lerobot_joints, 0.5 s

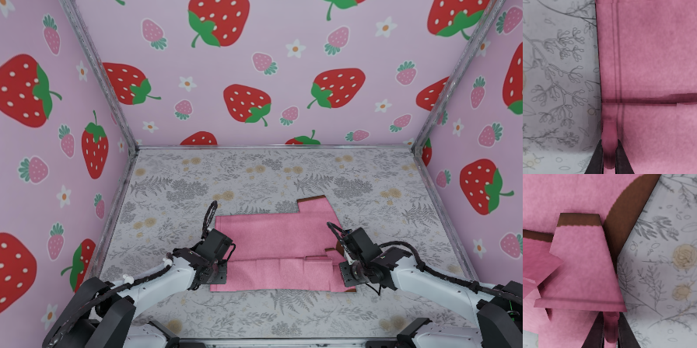R joints 32 72 30 -30 8 18, 213 -200 35, 33 5 -94, 21 -98 2, 12. L joints -31 75 30 -29 -10 -30, 217 204 27, 33 0 -94, -1 -100 0, 11. Camera -127 62 909, 63 0 -77, -1 -100 0
{"right_j1.pos": 32.2, "right_j2.pos": 71.6, "right_j3.pos": 30.2, "right_j4.pos": -30.3, "right_j5.pos": 7.8, "right_j6.pos": 18.5, "right_grip.pos": 12, "left_j1.pos": -31.3, "left_j2.pos": 74.8, "left_j3.pos": 30.4, "left_j4.pos": -28.7, "left_j5.pos": -10.4, "left_j6.pos": -29.9, "left_grip.pos": 12}

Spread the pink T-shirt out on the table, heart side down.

{"right_j1.pos": 29.2, "right_j2.pos": 69.0, "right_j3.pos": 40.5, "right_j4.pos": -44.0, "right_j5.pos": 6.2, "right_j6.pos": 15.2, "right_grip.pos": 0, "left_j1.pos": -28.5, "left_j2.pos": 71.6, "left_j3.pos": 40.3, "left_j4.pos": -42.5, "left_j5.pos": -8.9, "left_j6.pos": -27.2, "left_grip.pos": 0}
